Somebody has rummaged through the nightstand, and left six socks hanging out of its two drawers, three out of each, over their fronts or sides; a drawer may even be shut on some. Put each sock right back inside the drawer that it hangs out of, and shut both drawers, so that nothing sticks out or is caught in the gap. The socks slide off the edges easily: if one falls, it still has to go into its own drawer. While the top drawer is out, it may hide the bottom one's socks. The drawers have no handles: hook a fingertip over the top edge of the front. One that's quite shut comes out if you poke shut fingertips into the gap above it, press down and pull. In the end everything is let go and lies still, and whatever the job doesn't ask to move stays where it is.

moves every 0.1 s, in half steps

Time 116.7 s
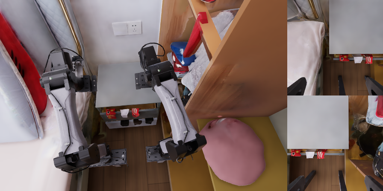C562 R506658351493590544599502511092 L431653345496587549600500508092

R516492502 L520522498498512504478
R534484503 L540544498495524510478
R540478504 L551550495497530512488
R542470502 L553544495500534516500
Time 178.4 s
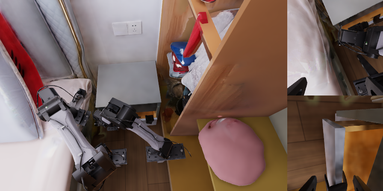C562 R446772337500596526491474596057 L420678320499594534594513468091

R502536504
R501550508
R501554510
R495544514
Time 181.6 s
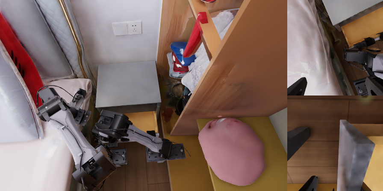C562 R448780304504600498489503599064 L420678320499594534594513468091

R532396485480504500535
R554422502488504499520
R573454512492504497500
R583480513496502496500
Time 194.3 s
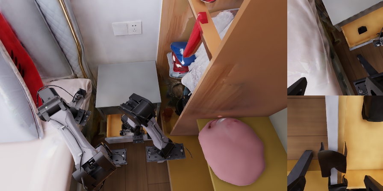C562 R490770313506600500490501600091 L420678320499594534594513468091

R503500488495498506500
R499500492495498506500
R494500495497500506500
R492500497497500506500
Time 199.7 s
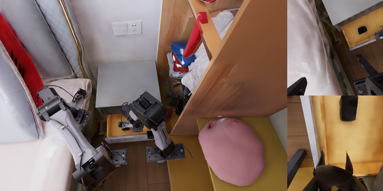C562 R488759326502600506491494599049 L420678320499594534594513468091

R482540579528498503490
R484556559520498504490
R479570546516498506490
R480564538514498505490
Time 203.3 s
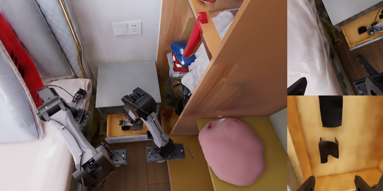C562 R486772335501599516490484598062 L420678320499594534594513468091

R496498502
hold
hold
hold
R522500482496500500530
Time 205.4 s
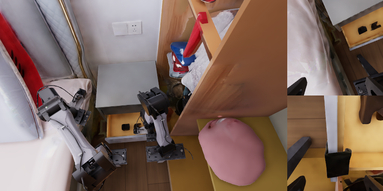C562 R512769315506600498491503600091 L420678320499594534594513468091

R494500497499498508500
R490502501501498508500
R488502503501498508500
R488502503501498508500
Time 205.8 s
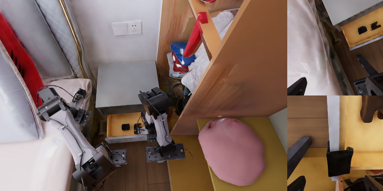C562 R513769315505600498491502600091 L420678320499594534594513468091

R488502503499498506500
R488502501499498506500
R490502501
R494502497
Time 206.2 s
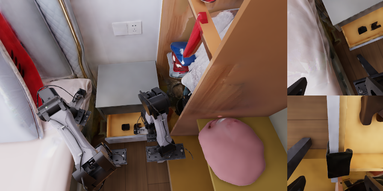C562 R512769315503600498490502600091 L420678320499594534594513468091

R496502500
hold
hold
R502502496
R502502496
R502500496
R502502496
R502502496
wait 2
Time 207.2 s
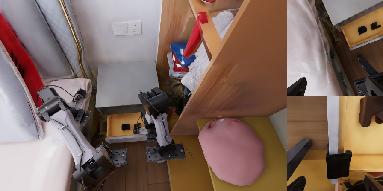C562 R511769315502600498490502599091 L420678320499594534594513468091

R502512500
R502522504
R501530506
R498532518
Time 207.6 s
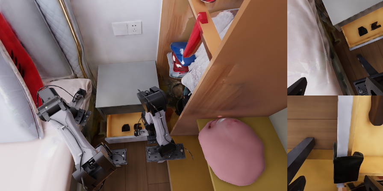C562 R512772312504600494490506599091 L420678320499594534594513468091

R493534529508500503500
R491534531510500505500
R491526527508500505500
R491518525508500503500
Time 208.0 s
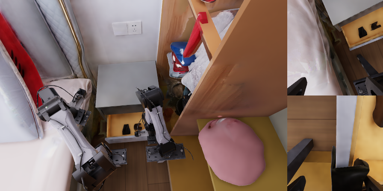C562 R513778312504600494490506599091 L420678320499594534594513468091

R489508525508500503460
R490504521506500503460
R492502515504502502460
R497502512502502502460
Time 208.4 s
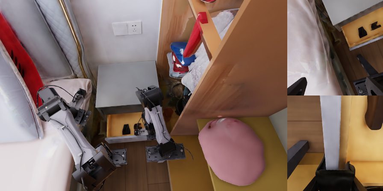C562 R512779315502600497490503599047 L420678320499594534594513468091

R498502504500502500460
R498502504500500500460
R498502502500500500460
R500502502500502500460
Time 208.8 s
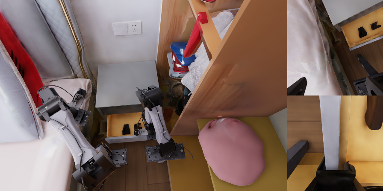C562 R512779316502600498490503599045 L420678320499594534594513468091

R500496502
R500492500
R498482500
R498472498
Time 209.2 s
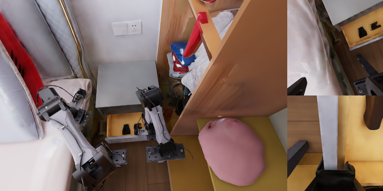C562 R512778316502600498490502599045 L420678320499594534594513468091

R498442500
R498418504
R500398504
R502390504
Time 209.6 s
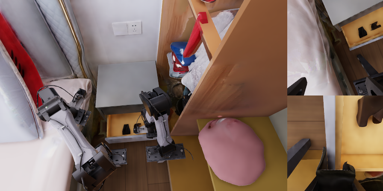C562 R510766317501600499490501599045 L420678320499594534594513468091

R503398506
R510408499492500495490
R516444486487500493490
R516470480487500493490
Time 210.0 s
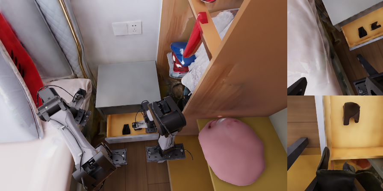C562 R510754321500600501490499600045 L420678320499594534594513468091

R514488477489500493490
R509490487494498495490
R504490498
R504490504
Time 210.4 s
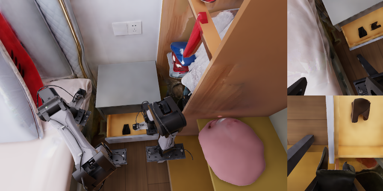C562 R511754317502600496490504599045 L420678320499594534594513468091

R501490506
R501492508
R501496508
R502498504
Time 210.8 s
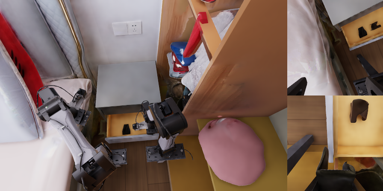C562 R511752318502600497489503599045 L420678320499594534594513468091

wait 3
R499506532510502499490
R493512564520502500490
R490516577526500503490
R491544571524500502490
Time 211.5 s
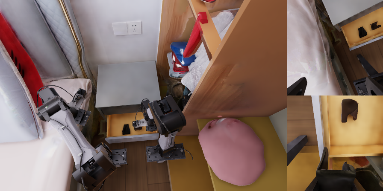C562 R510754324501600503490497599045 L420678320499594534594513468091

R492568557520500502490
R494560542516500502490
R492564539518500504490
R490570541522500504490
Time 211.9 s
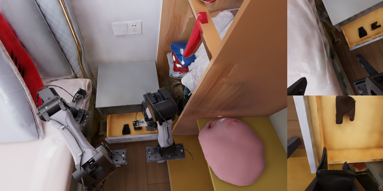C562 R510763328502600506490495599045 L420678320499594534594513468091

R493564529516500504490
R493568525516500504490
R488570535520500504490
R491560529518500504490
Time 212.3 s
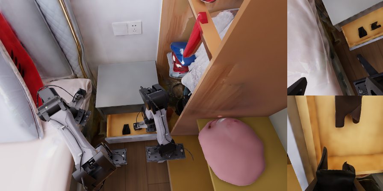C562 R510773328502600507490493599045 L420678320499594534594513468091

R493560533522500504490
R490556543528500505490
R491564549532500505490
R491562551536498506490
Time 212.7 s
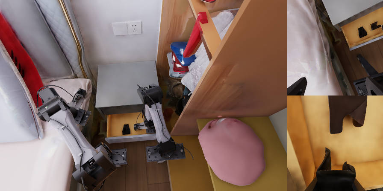C562 R510783331502599513490487599045 L420678320499594534594513468091

R491542547530500505490
R493528533522498502490
R493508527516500504490
R496506518512500503490
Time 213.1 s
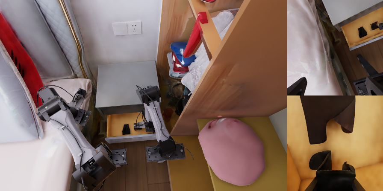C562 R509789338500597523490477597045 L420678320499594534594513468091

R502506502506500501516
R503508494504500500516
R503508494504500500515
R503508494
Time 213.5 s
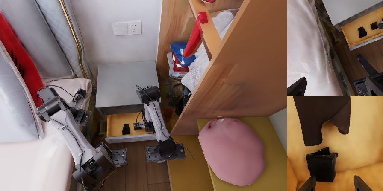C562 R509789338499597525490475596059 L420678320499594534594513468091

R503506494
hold
R500470498
R501442492
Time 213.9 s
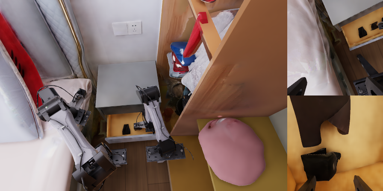C562 R509789338499596527490473596059 L420678320499594534594513468091

R502400482
R500370482
R502406478
R507458469490500497500
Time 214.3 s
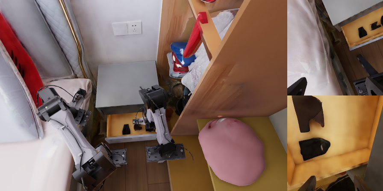C562 R508771341497594534491466594059 L420678320499594534594513468091

R510504459483500494500
R512510461483502494500
R507506469486502495500
R507504475488502497500
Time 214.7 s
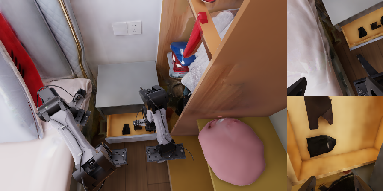C562 R509771338499596529490471595059 L420678320499594534594513468091

R504502480492502497500
R503500490
hold
R498496504
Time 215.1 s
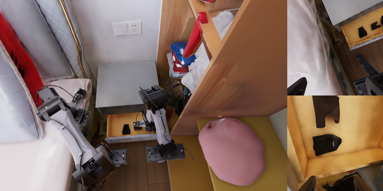C562 R510772335500597525490475596059 L420678320499594534594513468091

R497496506
R497496506
R497496506
R497496506
R497496506
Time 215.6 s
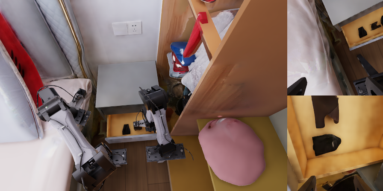C562 R509772335500597526491474596059 L420678320499594534594513468091

R498498504
hold
hold
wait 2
R484500476496500502460
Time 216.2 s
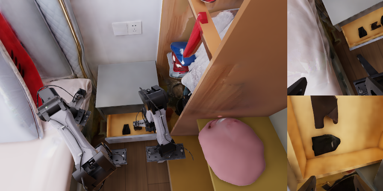C562 R509771335500597526490474596059 L420678320499594534594513468091

R467502450490500501460
R453502429486500501460
R468502440486504499479
R474502439486508497492
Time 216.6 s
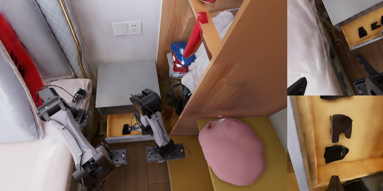C562 R501771328498597523485477596000 L420678320499594534594513468091

R475504433484510496500
R466504422482510496500
R477504435484508496500
R479502435482512496500
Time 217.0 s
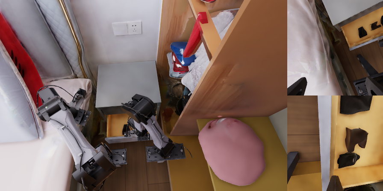C562 R495771316499599516485484598000 L420678320499594534594513468091

R475502431480512496500
R464502422480510496500
R468502440484508496500
R481532468488512499500
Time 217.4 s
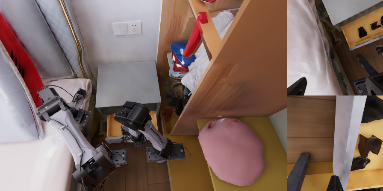C562 R491772307501599511484489598000 L420678320499594534594513468091

R495562487490512499500
R499574494490510499500
R493558527494506503500
R475532564497504510500
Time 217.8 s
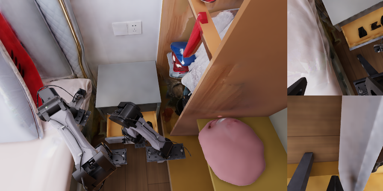C562 R493780307506600508490493599000 L420678320499594534594513468091

R474518562499502510500
R480514558509494507500
R485514569528490505500
R483512587542492506500
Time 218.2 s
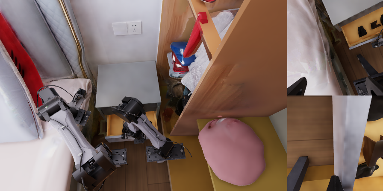C562 R491781312504600508490492599000 L420678320499594534594513468091

R479508610555496508500
R477502628567500509500
R476496636573500510500
R476492638575500510500
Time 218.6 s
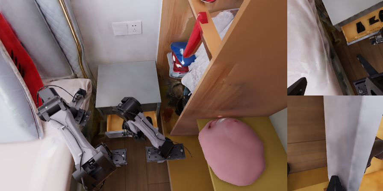C562 R491784323502596528488472595000 L420678320499594534594513468091

R474486640577500510500
R471480646579502512500
R469474648579502512500
R469470627567504513500
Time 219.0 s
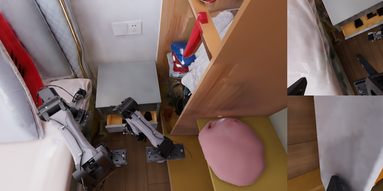C562 R491787335501587550486451586000 L420678320499594534594513468091

R467464621559504514500
R468462611551504513500
R469466605545502513500
R470466591541502512500
